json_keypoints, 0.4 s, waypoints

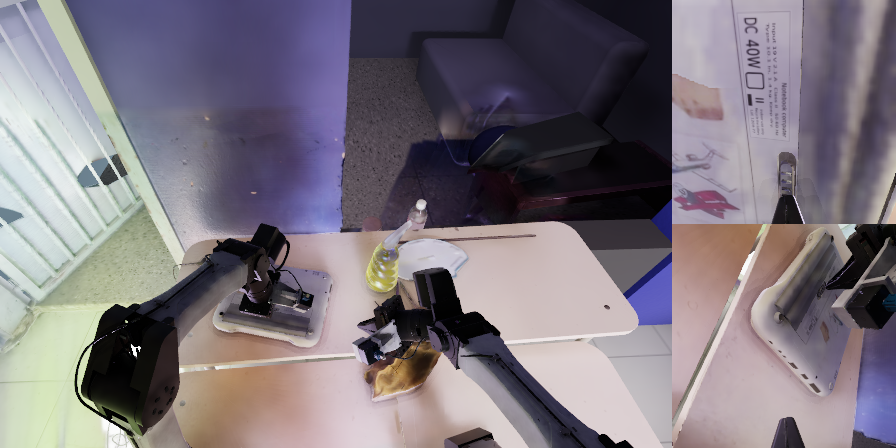R 248 -92 123, 33 72 -61, 66 29 70, 0. L 341 123 58, 19 -4 -98, -95 24 -19, 0. Camera -92 -4 800, 68 -5 -73, -5 -100 2
{"right": {"points": [208.1, -178.9, 195.6, 241.2, -95.0, 115.8, 254.3, -89.3, 129.8]}, "left": {"points": [318.8, 127.8, 176.2, 331.7, 125.3, 56.5, 350.7, 120.4, 60.3]}}

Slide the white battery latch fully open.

{"right": {"points": [208.6, -179.4, 195.3, 241.2, -95.0, 115.9, 254.3, -89.3, 129.9]}, "left": {"points": [315.9, 129.8, 169.0, 333.7, 125.1, 50.0, 352.6, 120.5, 54.7]}}
